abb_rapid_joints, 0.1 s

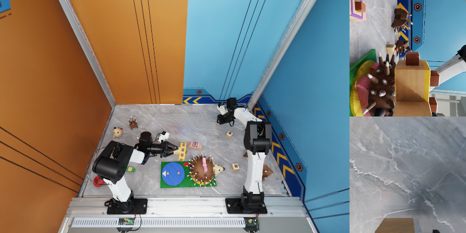R joints 0 131 105 -39 -8 -14, 537 -280 47, 40 14 -91, 28 -96 -3, 43. L joints -18 100 29 51 71 -72, 262 52 133, 1 -99 -11, 0 -11 99, 31. Camera -124 56 884, 65 0 -76, 0 -100 -1
T_ROB_R: MoveAbsJ [-0.3,131.4,104.7,-39.4,-8.1,-14.2], vmax, fine, tool0;
T_ROB_R: g_MoveTo 42.6;
T_ROB_L: MoveAbsJ [-17.6,100.3,29.4,51.1,70.6,-71.5], vmax, fine, tool0;
T_ROB_L: g_MoveTo 31.4;

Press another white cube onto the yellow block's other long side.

T_ROB_R: MoveAbsJ [2.2,120.4,89.5,-29.7,-3.2,-4.6], vmax, fine, tool0;
T_ROB_R: g_MoveTo 0.0;
T_ROB_L: g_MoveTo 0.0;
